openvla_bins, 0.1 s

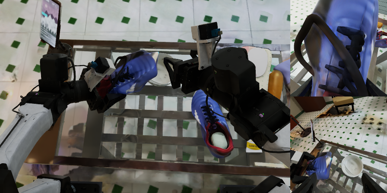R 85 -91 650, -50 -52 69, 87 -29 41, 75. L -83 -33 788, 81 -16 56, 43 81 -39, 79. Camera 869, -5 -35 -94

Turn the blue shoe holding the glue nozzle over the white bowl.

121 127 129 132 124 127 200 132 126 126 127 133 120 106
